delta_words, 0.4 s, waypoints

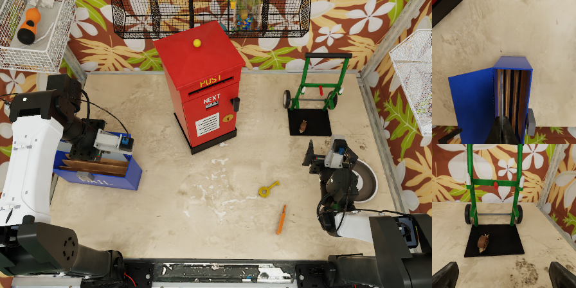R 327 732 363, 16 15 98, 99 -8 -15, 92. L -304 639 307, 13 99 11, -14 13 -98, 3. Camera 855, -1 89 45, 100 2 0

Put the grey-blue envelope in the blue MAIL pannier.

R right 0 L right 3 down 21 away 6 tipnear 3 tipright 1 close 3
